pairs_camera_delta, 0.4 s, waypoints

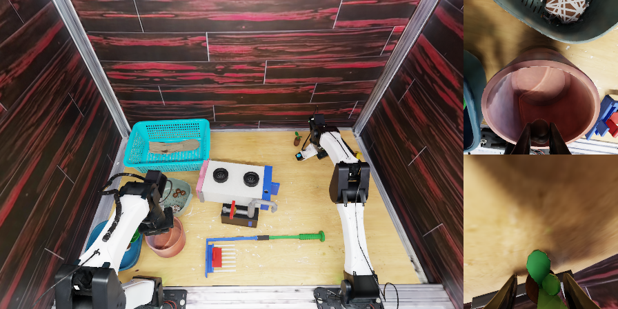R 421 -17 1115, 43 25 86, -29 -87 40, 47. L -229 251 796, 0 62 78, 98 -17 14, 20. Camera 882, -1 -63 -78

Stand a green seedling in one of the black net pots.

R: position x=+0 y=+0 z=+0 rotation rx=+0.0 ry=-0.1 rz=-0.1 grip=-43 | L: position x=+0 y=+4 z=+12 rotation rx=+1.5 ry=+0.0 rz=-0.2 grip=-12
